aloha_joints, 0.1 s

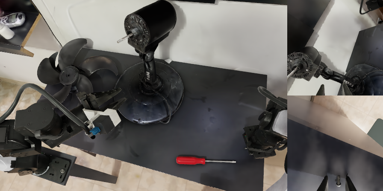R joints -12 113 42 -21 0 55, 254 -362 17, -1 1 -100, -92 -39 0, 23. L joints -63 55 26 17 -24 46, 213 40 333, 77 -62 -18, -51 -41 -76, 23. Camera 31 -144 781, 39 24 -89, 27 -95 -14
[-1.102, 0.966, 0.462, 0.303, -0.414, 0.801, 0.25, -0.213, 1.964, 0.741, -0.369, -0.001, 0.955, 0.25]

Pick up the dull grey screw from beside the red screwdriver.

[-1.102, 0.966, 0.462, 0.303, -0.414, 0.801, 0.25, -0.213, 1.981, 0.736, -0.350, 0.006, 0.956, 0.24]
